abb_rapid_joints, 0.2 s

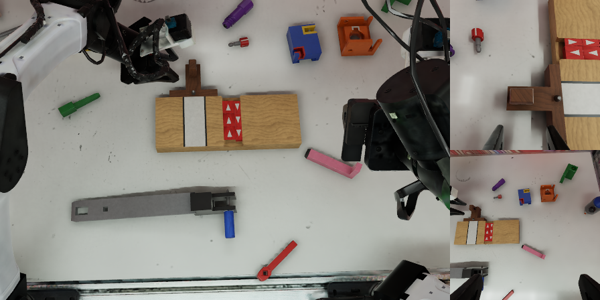R joints 42 66 94 -88 25 34, 207 -215 340, 64 0 -77, 0 -100 0, 92. L joints -18 126 94 -43 40 64, 412 54 60, -1 -68 -73, -100 -3 5, 37. Camera 0 0 854, 31 -5 -95, -3 -100 4
T_ROB_R: MoveAbsJ [42.1,65.8,94.4,-87.6,24.9,34.3], vmax, fine, tool0;
T_ROB_R: g_MoveTo 91.8;
T_ROB_L: MoveAbsJ [-18.4,126.4,94.2,-42.8,40.5,63.8], vmax, fine, tool0;
T_ROB_L: g_MoveTo 37.3;

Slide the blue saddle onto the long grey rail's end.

T_ROB_L: MoveAbsJ [-18.2,124.6,94.8,-42.9,41.6,64.9], vmax, fine, tool0;
T_ROB_L: g_MoveTo 37.6;
